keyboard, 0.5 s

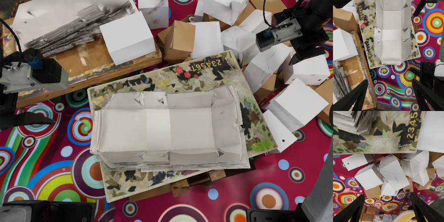R 315 464 350, -1 100 5, -28 -5 96, 92. L -237 372 162, 43 90 5, 5 3 -100, 92. Camera 615, -1 94 34, 100 2 0

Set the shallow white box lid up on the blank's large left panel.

R> a4 f13 w4 k1 q6
